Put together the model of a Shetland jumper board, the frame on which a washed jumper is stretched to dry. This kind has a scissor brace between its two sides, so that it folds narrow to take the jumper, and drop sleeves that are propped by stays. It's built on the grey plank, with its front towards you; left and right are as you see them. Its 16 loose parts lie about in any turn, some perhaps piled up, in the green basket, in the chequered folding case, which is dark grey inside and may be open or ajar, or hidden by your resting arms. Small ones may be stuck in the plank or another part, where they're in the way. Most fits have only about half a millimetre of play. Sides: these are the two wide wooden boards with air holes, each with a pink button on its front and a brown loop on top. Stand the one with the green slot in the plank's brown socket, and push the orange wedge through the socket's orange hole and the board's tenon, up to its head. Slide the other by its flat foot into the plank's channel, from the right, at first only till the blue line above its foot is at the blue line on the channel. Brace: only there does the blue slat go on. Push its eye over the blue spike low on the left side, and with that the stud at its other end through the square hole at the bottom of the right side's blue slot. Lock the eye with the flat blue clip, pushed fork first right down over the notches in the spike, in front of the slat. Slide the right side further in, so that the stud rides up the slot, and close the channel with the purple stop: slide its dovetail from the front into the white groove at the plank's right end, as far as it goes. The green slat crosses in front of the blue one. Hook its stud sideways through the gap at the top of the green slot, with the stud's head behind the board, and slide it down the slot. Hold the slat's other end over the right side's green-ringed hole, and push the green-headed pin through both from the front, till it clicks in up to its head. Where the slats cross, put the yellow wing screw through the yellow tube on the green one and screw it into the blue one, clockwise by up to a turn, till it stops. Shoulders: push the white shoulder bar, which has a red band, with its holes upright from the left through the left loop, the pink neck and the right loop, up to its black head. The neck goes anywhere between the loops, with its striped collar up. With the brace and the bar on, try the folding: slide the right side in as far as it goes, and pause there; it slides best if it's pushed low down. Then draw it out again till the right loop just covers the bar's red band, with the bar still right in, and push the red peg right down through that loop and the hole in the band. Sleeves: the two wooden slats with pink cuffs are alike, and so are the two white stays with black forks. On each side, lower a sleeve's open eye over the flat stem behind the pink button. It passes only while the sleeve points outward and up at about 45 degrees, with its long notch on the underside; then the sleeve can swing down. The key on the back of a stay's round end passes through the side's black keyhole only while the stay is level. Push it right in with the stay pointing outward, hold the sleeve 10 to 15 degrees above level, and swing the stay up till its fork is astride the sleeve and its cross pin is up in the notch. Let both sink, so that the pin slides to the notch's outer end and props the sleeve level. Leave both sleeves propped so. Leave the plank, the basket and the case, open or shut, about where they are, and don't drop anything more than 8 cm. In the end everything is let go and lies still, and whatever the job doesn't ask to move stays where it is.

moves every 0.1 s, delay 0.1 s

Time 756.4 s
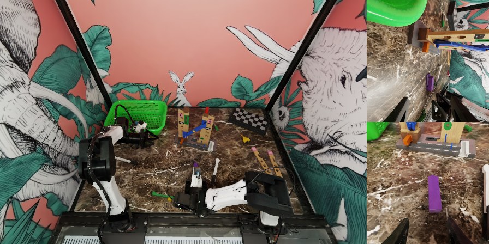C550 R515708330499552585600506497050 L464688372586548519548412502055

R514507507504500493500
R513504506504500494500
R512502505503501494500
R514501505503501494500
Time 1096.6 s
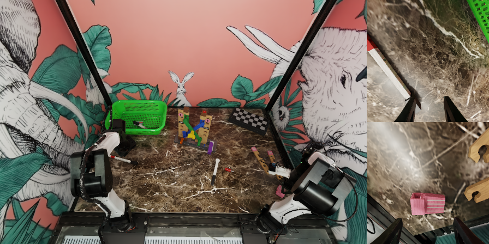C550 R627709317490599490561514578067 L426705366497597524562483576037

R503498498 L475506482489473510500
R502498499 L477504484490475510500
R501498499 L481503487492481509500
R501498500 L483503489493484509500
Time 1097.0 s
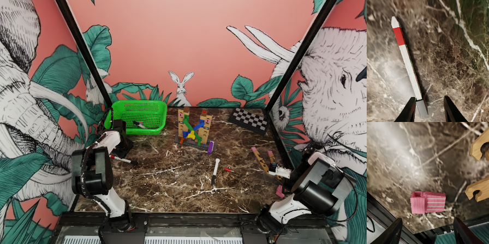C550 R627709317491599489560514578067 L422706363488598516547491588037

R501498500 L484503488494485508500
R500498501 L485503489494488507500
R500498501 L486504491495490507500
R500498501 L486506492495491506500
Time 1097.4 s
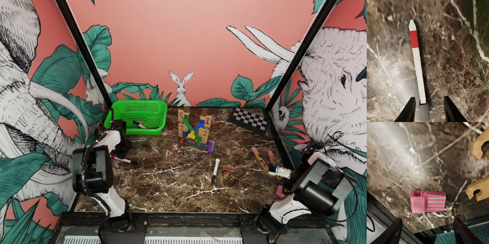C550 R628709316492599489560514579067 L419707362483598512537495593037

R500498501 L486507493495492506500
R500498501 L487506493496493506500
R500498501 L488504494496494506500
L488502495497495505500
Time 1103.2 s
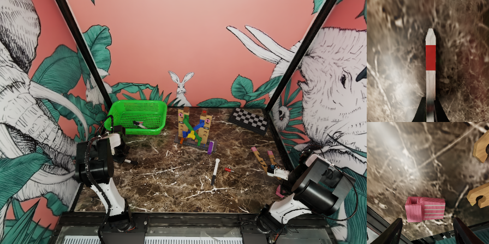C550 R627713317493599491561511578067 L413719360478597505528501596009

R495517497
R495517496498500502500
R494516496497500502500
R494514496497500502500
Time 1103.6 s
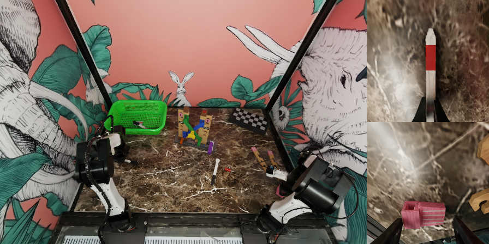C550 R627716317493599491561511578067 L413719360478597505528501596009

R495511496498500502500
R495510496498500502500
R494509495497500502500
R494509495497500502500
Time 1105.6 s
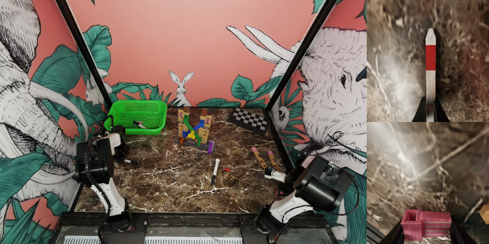C550 R626719316492599490561513578055 L413719360478598505528502596009

R499472507503495495490 L502477505503506501491
R500465514506492490490 L502474509506509501491
R500463522509489485490 L503474512508513502491
R500465525510488482490 L503474513509517503491
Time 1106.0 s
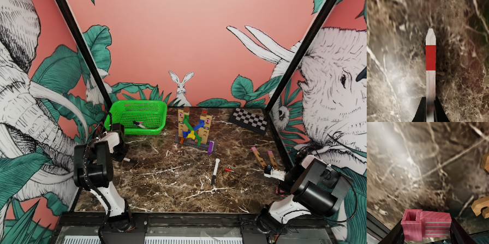C550 R625714318496600493557508581055 L413713361478597508532499595009

R498467527510488481490 L504473515511521504491
R497469527511488480490 L505471517512523505491
R494470529512489479490 L506472516512525507491
R493470529513491478490 L507473517513526508491
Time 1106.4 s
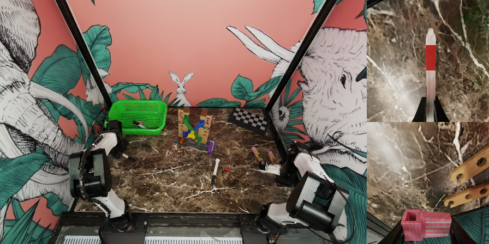C550 R621705326513599504543491590055 L414704363478595521548492587009

R489468531515492478490 L508473517513526509491
R487466532517494478490 L509472518514526509491
R483463533519496478490 L510471520514526510491
R480461533521497479490 L510471520515526511491
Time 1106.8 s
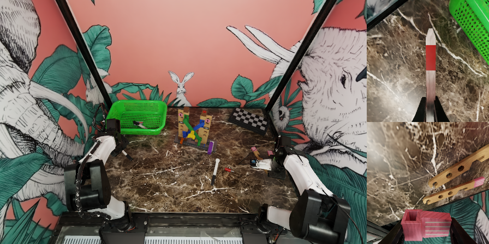C550 R614697335530594519525473593055 L416695365478591536568488573009

R480461531522499482490 L511473520514525511491
R481460530523501485490 L510475519514523511491
R486463526522503488490 L509478518512519510491
R484461527524503490490 L510478517512518510491
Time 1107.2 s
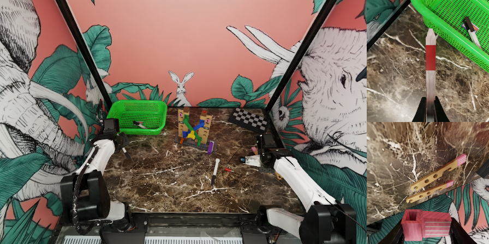C550 R603690343541584536510457590055 L418687368480584550584488553009

R480457529526502492490 L511477517513518510491
R479455529526501494490 L510478516513517510491
R476453530527501496490 L511477516513517510491
R474451530528501498490 L511476517513517510491
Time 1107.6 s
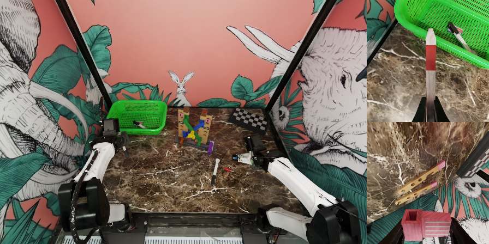C550 R596685347545576548503446584055 L420683369481580557591492541009

R472452529528500499490 L512476517513517510491
R470452528528500501490 L513476517514516510491
R469452528528500503490 L514475517514516511491
R466452528527500504490 L514475517514516511491
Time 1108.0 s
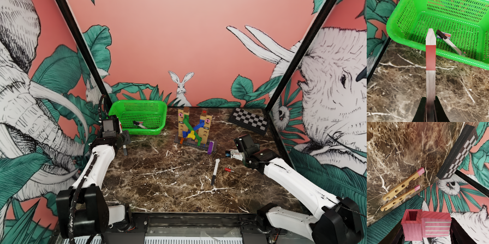C550 R586678353543565563497432573055 L423678371484574565596497527009

R465452528527500505490 L514474517515516511491
R463452528527500507490 L514475517515516511491
R463452527527500508490 L515475517515516511491
R474457522522501508490 L512478516513513508491
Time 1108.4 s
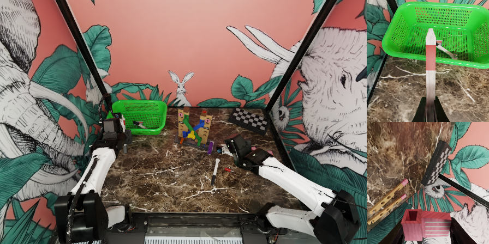C550 R573671359537554576493420560055 L426673373488567573599506511009

R473456522522501509490 L513477515513513508491
R470455523522501510490 L514477515513513509491
R464454524523499510490 L516475515514514509491
R471458521521500510490 L514477514513512508491
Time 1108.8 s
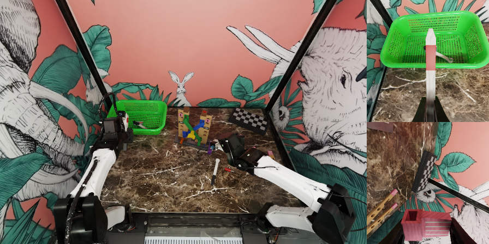C550 R565666363532547582494414551055 L429670374491563577599512502009

R476458519520501510490 L512479513513510507491
R479458518518501509490 L512481513512509506491
R479459517517501509490 L512482512512509506491
R481461515516501508490 L511481512512508505491
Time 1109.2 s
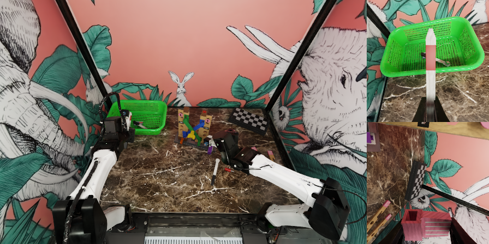C550 R558663367528540587496410543055 L431667375494559580598518494009

R484463513515501508490 L510482511511507504491
R487465512514501507490 L509483511511506503491
R489465511513502507490 L508483510510506503491
R489465510513502507490 L508483510510506503491
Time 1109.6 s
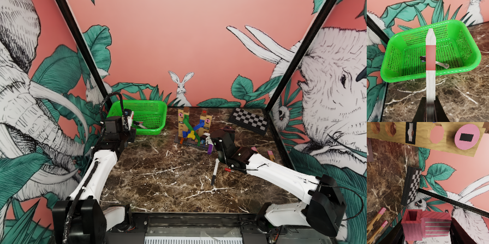C550 R553660369525536590497407537055 L433666376496557582597522490009

R489466510513502508490 L508483510510506503491
R489467510513502508490 L508483510511505503491
R492469509512502507490 L508483510511504502491
R494470507511502507490 L507484509510504501491
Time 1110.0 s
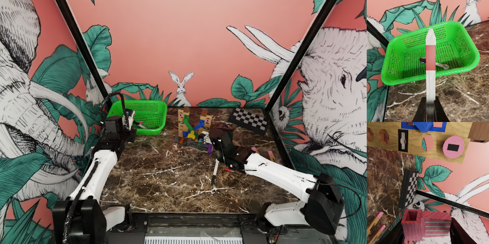C550 R551659370523533591498406534055 L433665377497556583596524487009

R496470506510502506490 L505485508509503500491
R497471505509503506490 L504486508509503500491
R497472505509503506490 L504487508509502500491
R497472505509503506490 L504487508508502500491
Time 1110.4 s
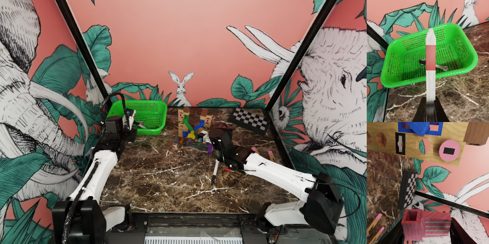C550 R550657371523532592499406533055 L434665377498554584596525486009

R498477504508502505490 L502488507507501500491
R499485503505502504490 L502490506505501500491
R500492501503501502490 L501494504503500500491
R500495500 L501497502
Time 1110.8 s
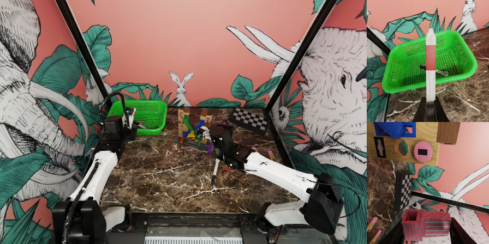C550 R550652372524527593503404527055 L435662379499549587596526487009

hold
hold
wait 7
R488493505504498502490 L504497502502504504491
R476485510508496504490 L509492504504507507491
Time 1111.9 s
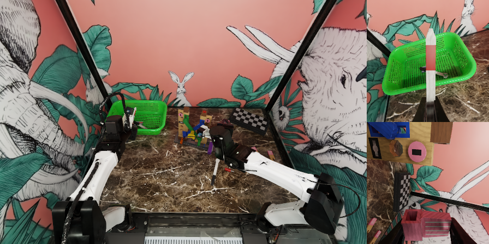C550 R550651372524525594504403525055 L435661379500548588596526486009

R465478516512495506490 L513488506506510509491
R471483515510496505490 L511488506506509507491
R471481515511497505490 L512485507508510508491
R470476514513496506490 L515483509510511510491
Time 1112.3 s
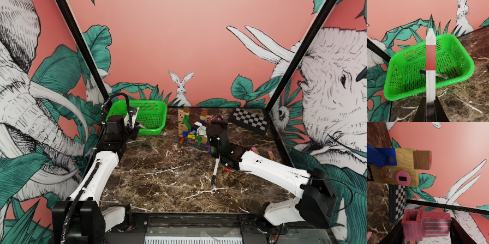C550 R541646375518518597507402517055 L437660380502546589593533481009

R466472515515496507490 L518482510511513511491
R463469511517496509490 L521481511512515512491
R463467508518496510490 L522482512512516514491
R472472505515497509490 L519486511510514512491
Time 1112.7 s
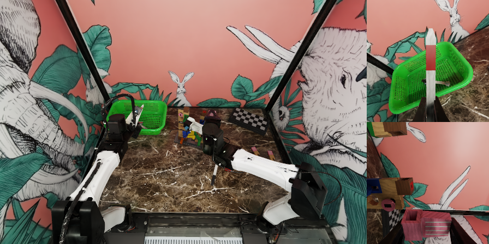C550 R530638379512504599513401503055 L442655382508537592585546474009

R475472500514497510490 L521487513511514513491
R476472495513497511490 L523486514512515515491
R475475491512497511490 L526484517514517517491
R476479489510497511490 L528483518516518518491
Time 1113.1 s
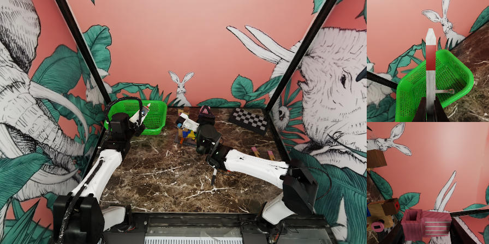C550 R523631377508494599521403492055 L447654385515532593576557468009

R483486490507498509490 L527482519517517519491
R487489492505499508490 L527479519519517519491
R491494496503499505490 L527479520520517520491
R494499500502500503490 L527480520520516520491
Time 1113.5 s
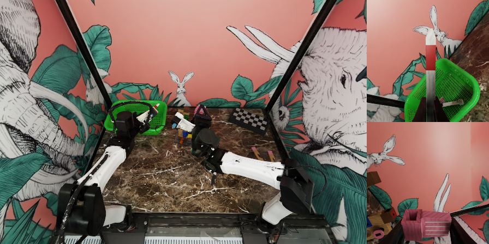C550 R518625373507487599531406485055 L454652391526524594556575466009

R495503503 L527482520521516520491
R495504503 L527484519521515520491
R494505504 L526486519521515520491
R494505504 L526488518521514520491
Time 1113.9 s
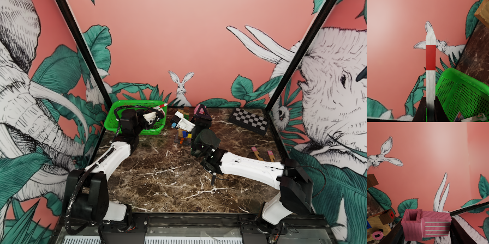C550 R518625373507486599532407484055 L460651396534516593539587470009

R495505503 L524489516520513518491
R497502502 L522491513519511516491
L519492511517509514491
R500498500 L518492509516508512491
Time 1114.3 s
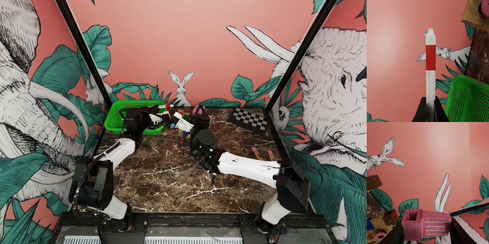C550 R516626374507486599531406484055 L467652402542509590519597482009

L516493509514508511491
L515494508513507510491
L515496507512506509491
L514497506511506507491
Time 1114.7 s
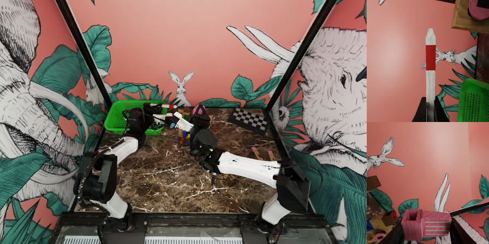C550 R516626373507486599532407484055 L470651404546504589509599490009

L513498505509505506491
L511497504508504505491
L512497503507504504491
L513497503507504504491
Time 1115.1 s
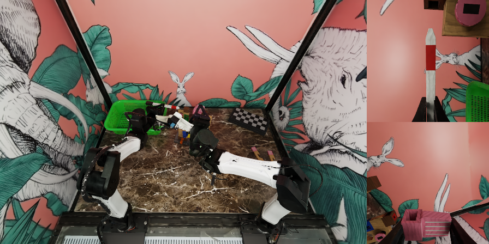C550 R516626373507486599532407484055 L473652405548502588503600497009

L510499503505503503491
L507499503504503502491
L504498502503502501491
L503498502502502501491
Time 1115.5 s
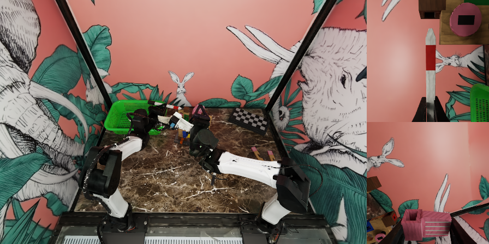C550 R516626374507486599532407484055 L475652406550500587500600500009

L503499502
L503499502
L503500502
L502501501
